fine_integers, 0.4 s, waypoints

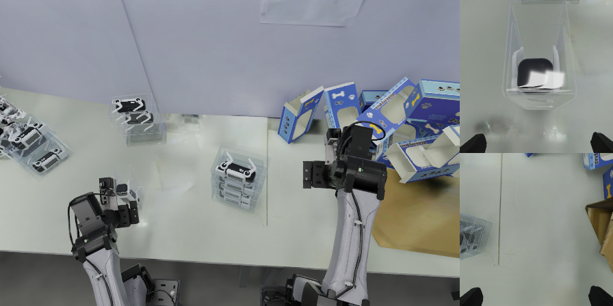R 275 -271 295, 47 -1 -88, 0 -100 0, 91. L 215 320 150, 69 14 -71, 17 -98 -2, 91. Camera -102 -45 960, 55 4 -84, 6 -100 -1
27475,-27133,29543,30417,-40,7655,9114,21540,32038,14998,-28180,-2350,-11576,9119

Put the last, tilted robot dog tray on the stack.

27468,-26729,29404,30778,158,7451,9194,21632,32096,15065,-28138,-2381,-11644,9166
